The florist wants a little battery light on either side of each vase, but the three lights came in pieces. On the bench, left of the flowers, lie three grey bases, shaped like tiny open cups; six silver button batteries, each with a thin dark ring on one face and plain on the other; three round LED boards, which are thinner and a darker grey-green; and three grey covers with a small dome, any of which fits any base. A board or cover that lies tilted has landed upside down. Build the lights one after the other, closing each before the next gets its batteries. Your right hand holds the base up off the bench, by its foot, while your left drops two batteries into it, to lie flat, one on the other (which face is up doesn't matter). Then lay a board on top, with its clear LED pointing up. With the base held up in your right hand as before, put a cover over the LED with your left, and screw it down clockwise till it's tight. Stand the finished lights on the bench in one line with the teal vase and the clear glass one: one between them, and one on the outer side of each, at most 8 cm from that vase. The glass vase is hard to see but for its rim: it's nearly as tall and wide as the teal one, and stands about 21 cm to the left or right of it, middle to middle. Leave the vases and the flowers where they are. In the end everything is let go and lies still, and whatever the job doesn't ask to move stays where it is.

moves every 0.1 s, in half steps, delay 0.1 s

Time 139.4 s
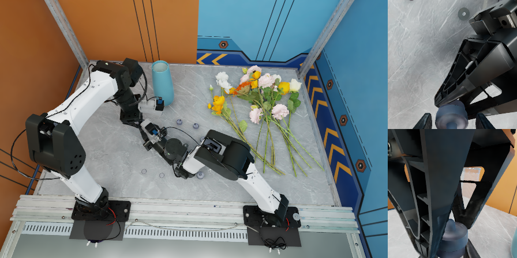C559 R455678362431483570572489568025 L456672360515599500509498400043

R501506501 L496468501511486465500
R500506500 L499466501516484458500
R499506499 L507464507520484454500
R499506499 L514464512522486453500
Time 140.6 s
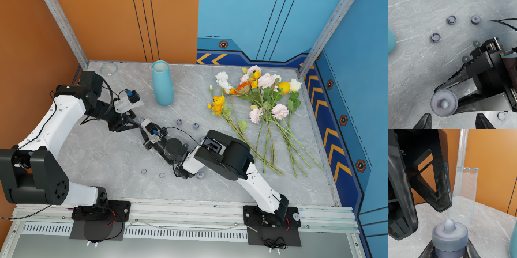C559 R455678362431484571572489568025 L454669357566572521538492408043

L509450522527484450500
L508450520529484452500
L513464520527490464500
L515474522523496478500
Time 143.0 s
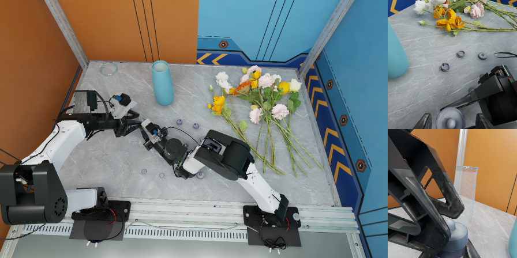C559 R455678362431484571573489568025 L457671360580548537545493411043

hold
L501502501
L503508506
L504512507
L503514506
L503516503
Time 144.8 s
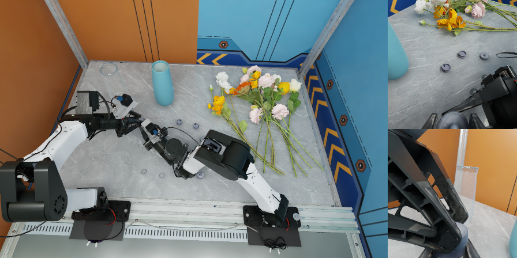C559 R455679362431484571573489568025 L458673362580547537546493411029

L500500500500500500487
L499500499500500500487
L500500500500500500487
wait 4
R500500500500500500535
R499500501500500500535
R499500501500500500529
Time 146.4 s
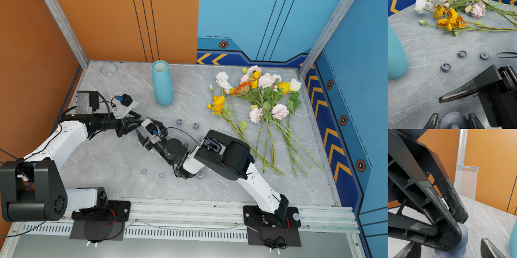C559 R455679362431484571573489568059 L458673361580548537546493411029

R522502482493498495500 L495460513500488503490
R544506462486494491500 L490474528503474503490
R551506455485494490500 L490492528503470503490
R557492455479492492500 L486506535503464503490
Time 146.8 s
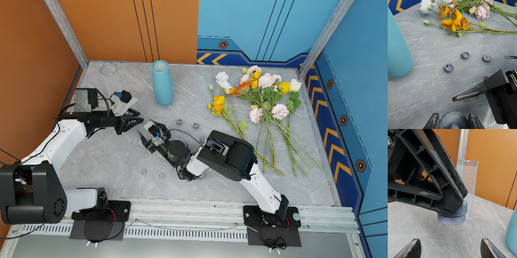C559 R460680358429491570571487569059 L457671363576549542552492415029

R561490457475490491500 L483510543503458503490
R558502463475490488500 L483502543506462503490
R561502463472490485500 L483498549508460503490
R565512464470490482500 L481496553510456505490
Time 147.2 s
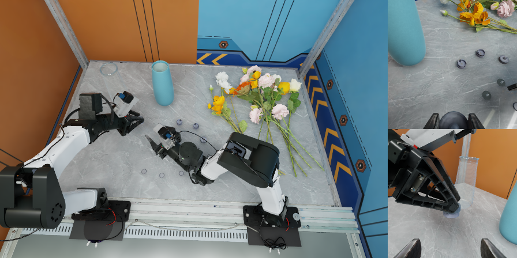C559 R469675350426499567567491574059 L455676367567553552566490426029

R562524467468492480500 L483494546510460505490
R568522470468492480500 L480496549508458503490
R573528467465492477500 L477496554511454503490
R569536469467492476500 L478498550511458503490
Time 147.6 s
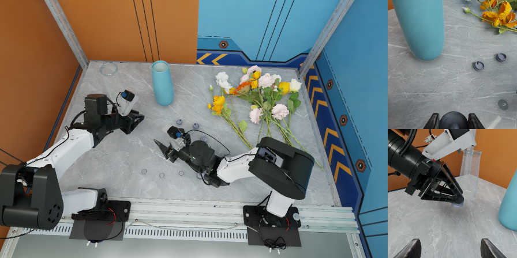C559 R479672344422511562562495578059 L454679372555555563579492439029

R545536480475496482500 L477506554508454503490
R522546491481498485500 L472508561508448503490
R511556498484500485500 L471510565508442503490
R511548500488502490500 L466510567510438505490
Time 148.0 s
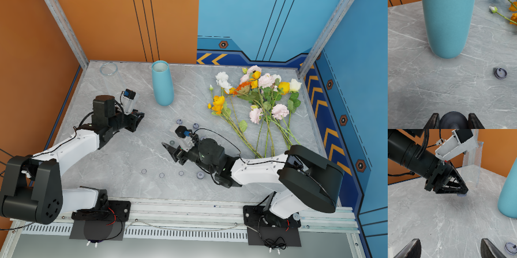C559 R483671341421519559559497580059 L452684377539558571590494456029

R511538503490502493500 L470496553511452503490
R511534503492504494500 L470490553513454502490
R510530505492502494500 L471484551515456502490
R506522503495502494500 L477486551514458501490
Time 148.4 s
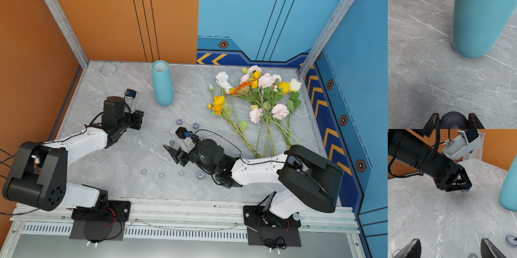C559 R484675341422522558560499580059 L449690382522561576597496476029

R503512503 L483476546514468501490
R501504501 L484464548518470499490
L487458548518474499490
L491462546518474499490
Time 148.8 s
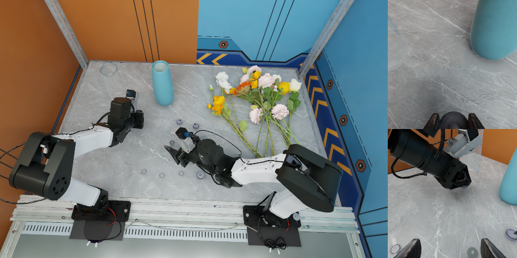C559 R485676342423524558560499580059 L447693384510562578599498488029

L491468544516474499490
L490470542516474499490
L490470542516476499490
L491466538516480499490
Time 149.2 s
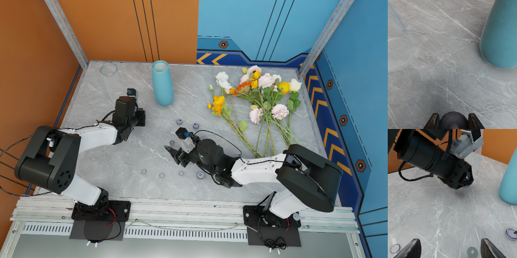C559 R485676342423525558560499580059 L446694387502562578600500497029

L495462532516486499490
L496460528516490499490
L499462525516492499490
L499462525514494498490
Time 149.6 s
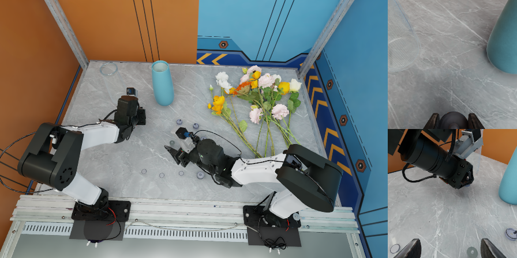C559 R485676342423525558560499580059 L445694388499562579600500501029

L502462526514494498490
L502466523514496498490
L499478514510496499490
L500492506
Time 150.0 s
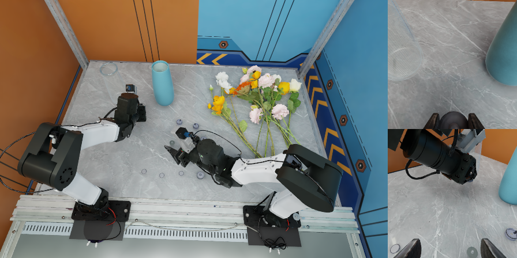C559 R485676342423525558560499580059 L446690391498557582600499503029

hold
hold
hold
hold
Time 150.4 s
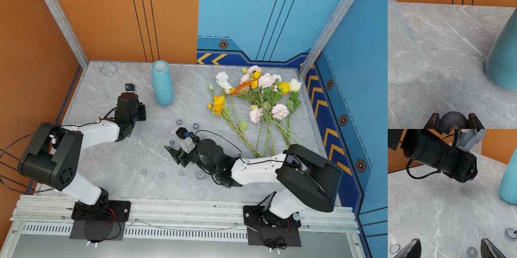C559 R485676342423525558560499580059 L446689391497556583600499504029

L500510527
L499520555
L498528581
L498522562
L496520561
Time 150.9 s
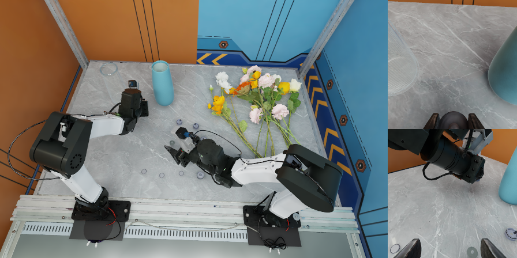C559 R485676342423525558560499580059 L446694401496557582600499506029

L500518562501506499490
L500522568501506499490
L498528559
L497526544500506500490
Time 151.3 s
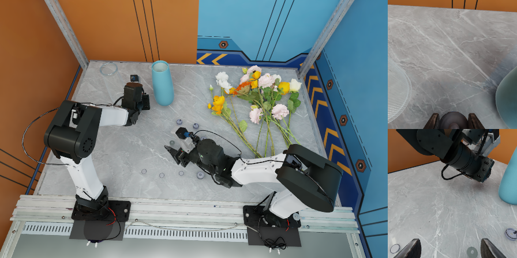C559 R485676342423525558560499580059 L446697411496556582600499506029

L499524534499506501490
L499516523
L498516513
L497518506
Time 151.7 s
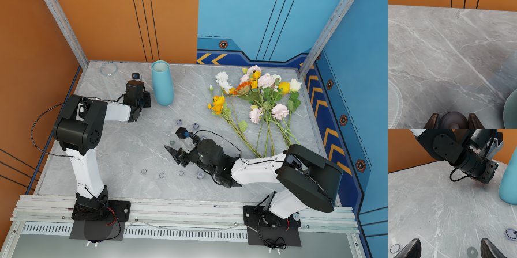C559 R485676342423525558560499580059 L446700415496556582600499505029

L496524504
L496528504
L496526504
L496524504
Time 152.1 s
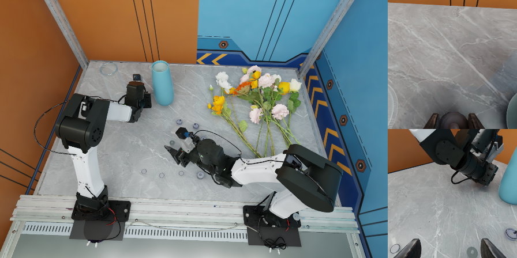C559 R485676342423525558560499580059 L446703416497557582600499505029

L496520501
L496514501
L494512500
L494510500
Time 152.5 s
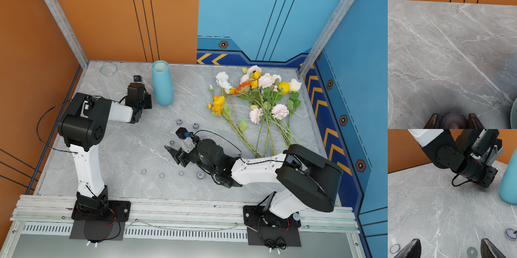C559 R485676342423525558560499580059 L447704416497556583600499505029

L494512497
L494512497
L494512497
L496512496
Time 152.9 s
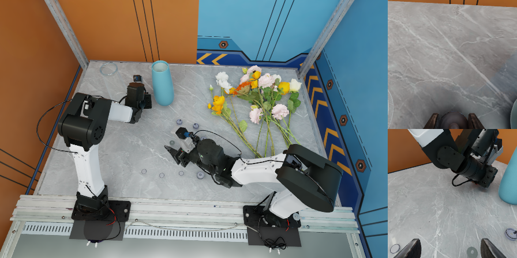C559 R485676342423525558560499580059 L446704417497556583600499504029

L499510496
L502508496
L500506494
L499506496
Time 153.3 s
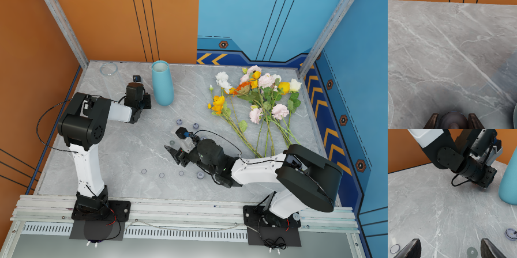C559 R485676342423524558560499580059 L446705417498556583600499503029

L499506496
L499506496
L499506496
L499506496
L499506496
L499506496
L499506496
L499506496497500500515
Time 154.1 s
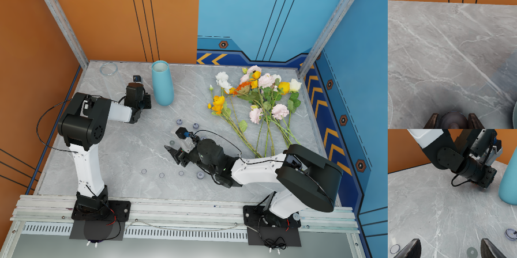C559 R485676342423524558560499580059 L446705417498556583600499503029

L499506496497500500516
L499506496497500500512
hold
hold
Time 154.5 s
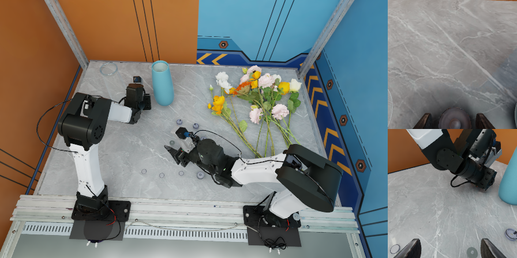C559 R485676342423524558560499580059 L446706416498557582600499503043

hold
L500494503
L500492503
L500470494
L500446489
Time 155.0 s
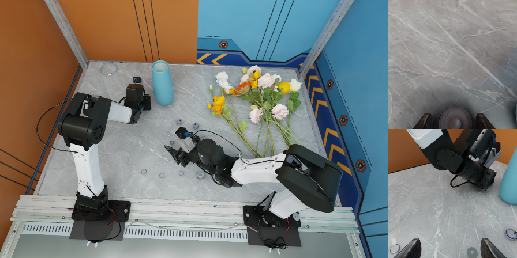C559 R485676342423524558560499580059 L446707415498558581600500503043

R477488513504502504500 L501432463
R455478528510504507500 L504416442509500497500
R443474536512506510500 L505420432509498497500
R441488539517508509500 L505428429507498499500
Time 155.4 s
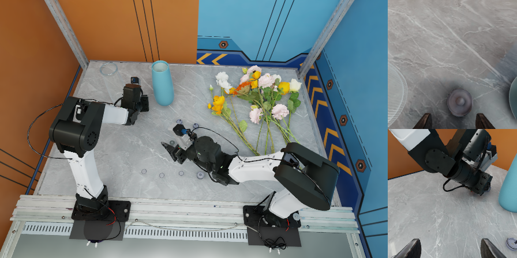C559 R479672346423520560561498579059 L444700407498559581600499503043

R442494537519510512500 L510434428507498499500
R438492536522510515500 L504436422506496500500
R454490524519506512500 L501446445506496500500
R451494526523508516500 L500444459499490490500
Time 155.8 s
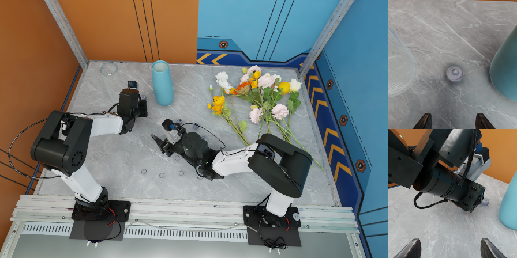C559 R471673352425512565565495576059 L446692396499558581600499501043

R444502533526510519500 L498446466491484481500
R439514532525510518500 L498448466488482478500
R441528530525510518500 L504432477487480474500
R444524530529510522500 L506424486485478473500
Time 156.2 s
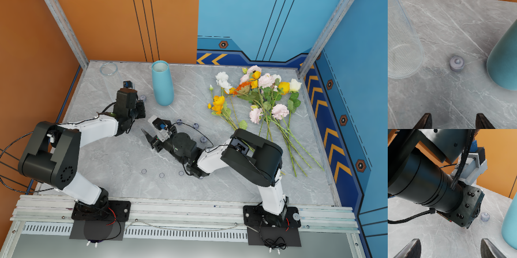C559 R461676359427500569568491572059 L445688391498564577599491509043

R447520528529510522500 L509428489485480473500
R470516512519508515500 L513426485481478471500
R492502497512504510500 L519424479476476468500
R500490489508502509500 L540426479470474465500
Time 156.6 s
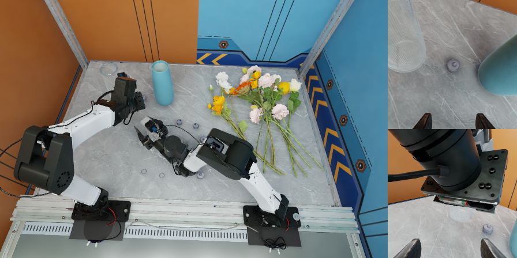C559 R455679363431488571572489568059 L446678391499570571596480521043

R500496489505500506500 L560436474467476462500
R499506490 L579472468458476463500
R498510489 L585504459450476467500
R496514490 L588516457447472470500
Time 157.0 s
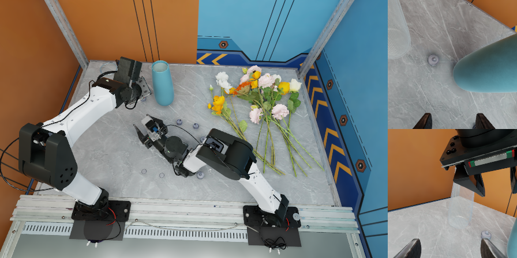C559 R455676363431484571573489568059 L458668392506579561587466535043

R499518493 L587512455449470474500
R500518497 L585504457451466477500
R501512501 L584502458451464480500
R503506500 L582508456451462485500
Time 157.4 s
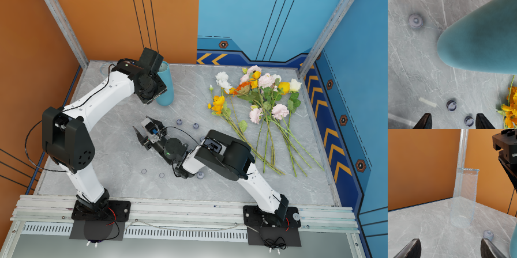C559 R454677362431484571572489568059 L475669390511590542576465555043

R503504500 L580512453449460490500
R503504500 L570530452449456495500
R503506500 L557542450450454500500
R501504501 L533558450452452504500
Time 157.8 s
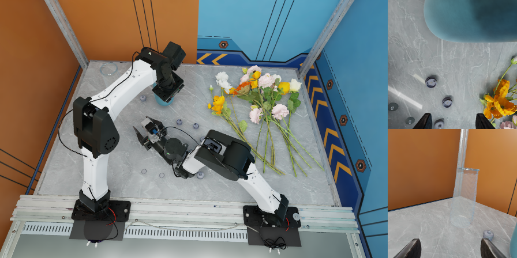C559 R454677362431484571572489568059 L488672389511595528564472572043

R503504500 L516566455456450505500
R501504501 L500568459459448508500
R501504501 L494564464463448510500
L496560469470454509500
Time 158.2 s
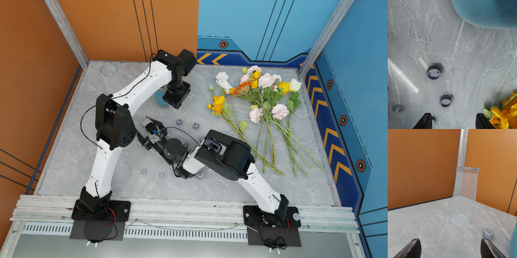C559 R455678362431484571572489568059 L491684387505599512545487589043

L493556471476462509500
L491546473480470508500
L491532473483480508500
L490532474486488508500
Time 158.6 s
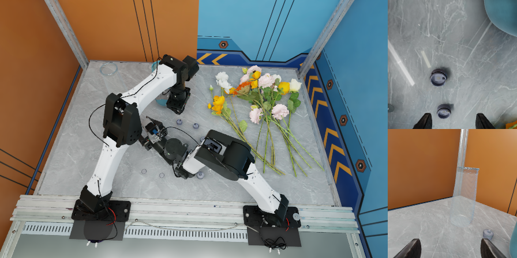C559 R455678362431484571572489568059 L492691386503600506530494595043

L491534476487494507500
L490534477490496507500
L492530480491498505500
L494524481493498504500
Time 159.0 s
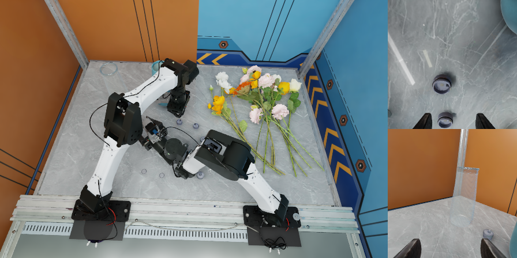C559 R455678362431484571572489568059 L491696385501600503529497596043

L494518484494498503500
L495518483493498504500
L495514483493498504500
L495506483494498503500
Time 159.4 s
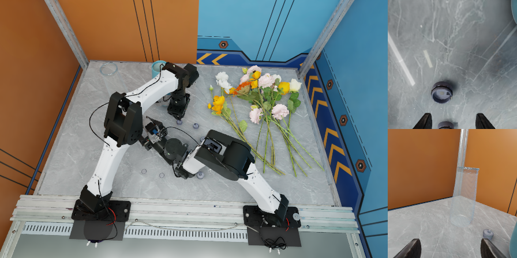C559 R455678362431484571572489568059 L491699385502600504528496596043

L492506480493498504500
L491504478491498505500
L492498480493498504500
L492498480493500504500
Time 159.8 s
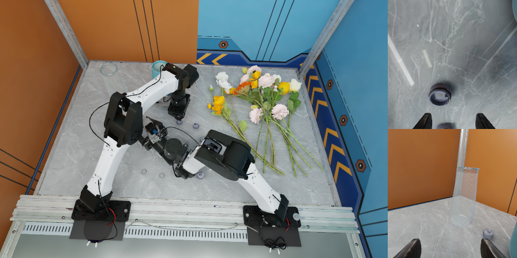C559 R455678362431484571572489568059 L491700385502600503528496596043

L492498480493500504500
L492498480493500504500
L492498483494498505500
L493496487496500504500
L496496490
L499496496
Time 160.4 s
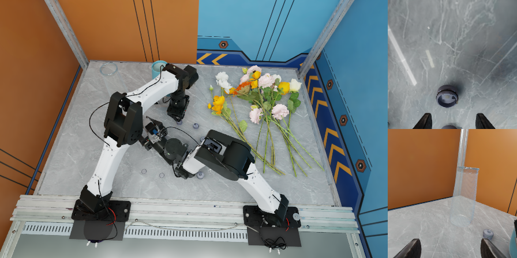C559 R455678362431484571572489568059 L490700383500600500527500596043

L501496499
L503494500
L503494500
L501496501
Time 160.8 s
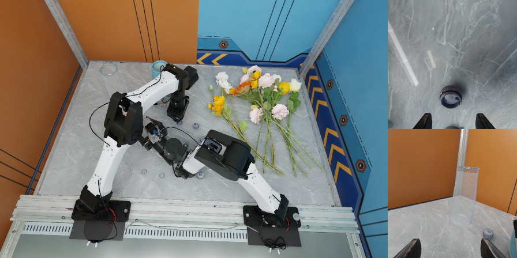C559 R455678362431484571572489568059 L490700383499600500528501596043

L501496504
L500496503
L500496503
L500496503
L500496503
L500506500
L501516499
L503520497
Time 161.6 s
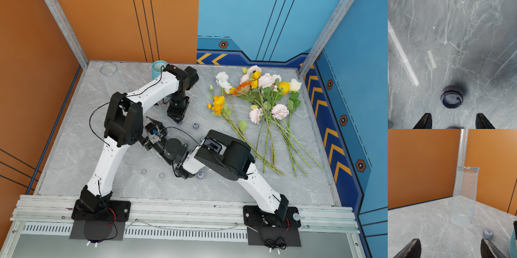C559 R455678362431484571572489568059 L490702382498600499528502596043

L506512503
L508508506506500497500
L507506507506498497500
L505508506
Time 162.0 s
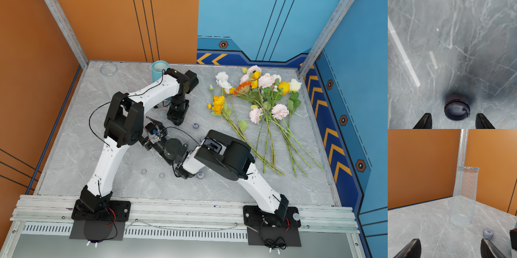C559 R455678362431484571572489568059 L490705381498600498528502596043

L505510506
L504510507
L504506507
L504502507
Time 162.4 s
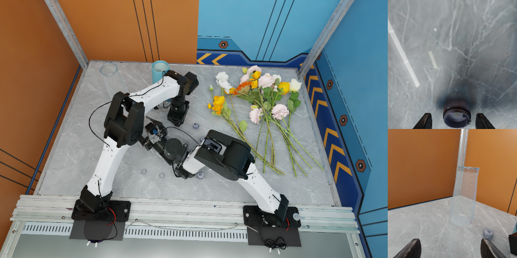C559 R455678362431484571572489568059 L490707381498600499528502596043

L504498507
L503498506
L503498506
L503498506
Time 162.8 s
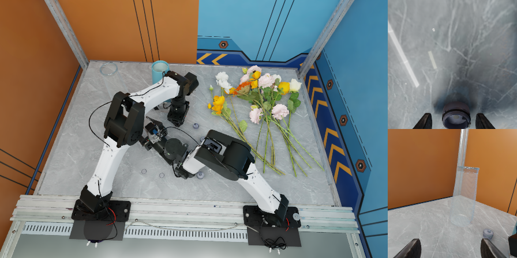C559 R455678362431484571572489568059 L490707381499600499528501596043

L501496504
hold
hold
hold
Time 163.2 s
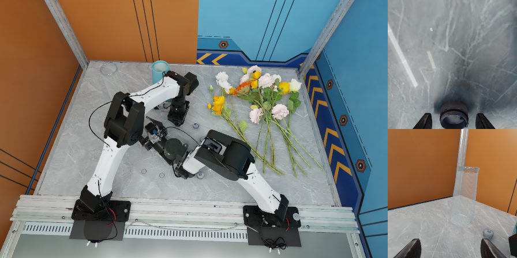C559 R455678362431484571572489568059 L490707382499600500527500596043

L501498501501500499466
L501498499501502499466
L501500499500502500482
L501500499500502500487
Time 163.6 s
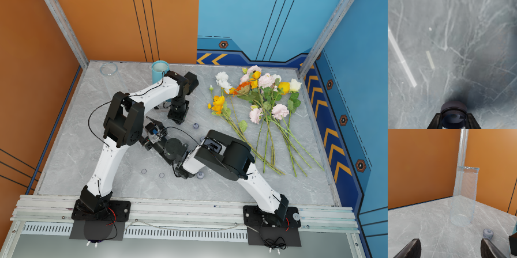C559 R455678362431484571572489568059 L490707382499600501527499596023

L500502500499500499487
L500502500499500499487
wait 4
L496456498499504499490
L493410495500508497490
L481370488500520494490
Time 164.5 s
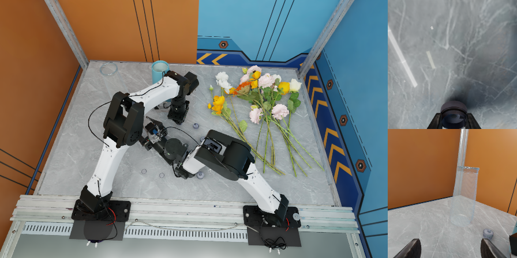C559 R455678362431484571572489568059 L491704382499600500528500596023

L468348478500530492490
L448348461499536493490
L437360455497540494490
L428376449500542492490
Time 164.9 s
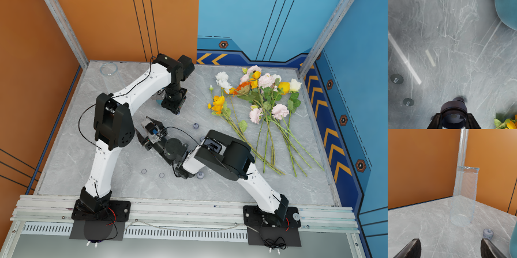C559 R455678362431484571572489568059 L484677379506600505544493590023

L428382446506544489490
L424412445506542489490
L424442445502538493490
L428470449499536496490
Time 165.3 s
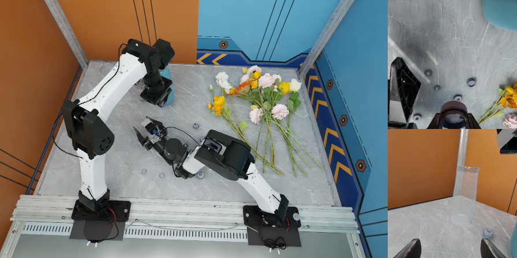C559 R455678362431484571572489568059 L473661371513599509556485581023

L456492470496528498490
L460504472494526500490
L461508473494524500490
L457510469493522498490
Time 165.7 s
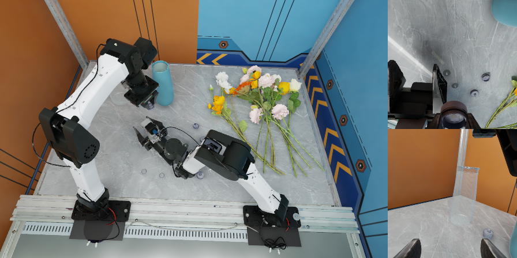C559 R455678362431484571572489568059 L465660366513599506566487574023

L458502476497518497490
L470500482497514497490
L481510485496512498490
L485516490494508500490
